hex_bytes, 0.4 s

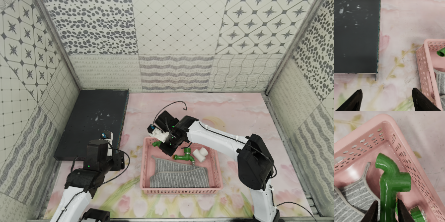R 3 791 426, -25 95 18, 53 -2 85, 27. L -214 739 364, 6 73 68, 100 -8 0, 70. Camera 886, 0 78 63, 100 -1 0

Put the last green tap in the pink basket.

7B98079357F38077FDFFF800800800800800800377
